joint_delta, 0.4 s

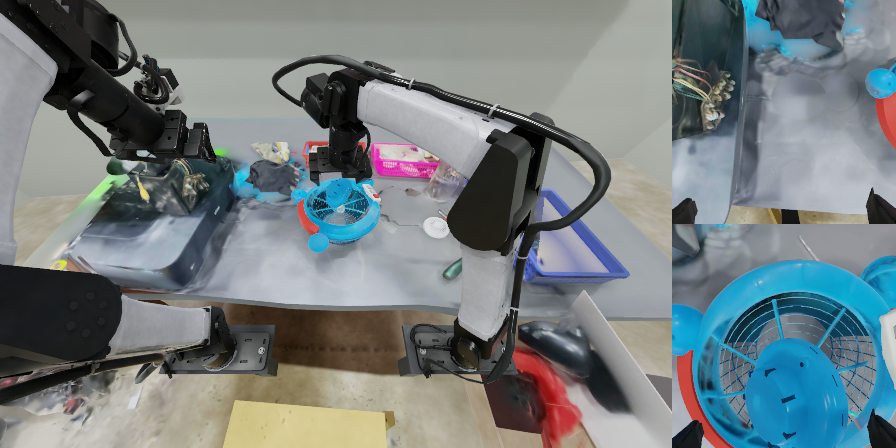R joints 41 116 116 -76 9 33, 350 9 193, 29 6 -96, 12 -99 -2, 92. L joints 12 78 98 -84 7 10, 276 297 310, 46 -3 -89, -1 -100 3, 92. Camera -76 17 564, 61 -1 -79, 0 -100 1

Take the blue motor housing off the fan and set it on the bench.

R497509436547500496500
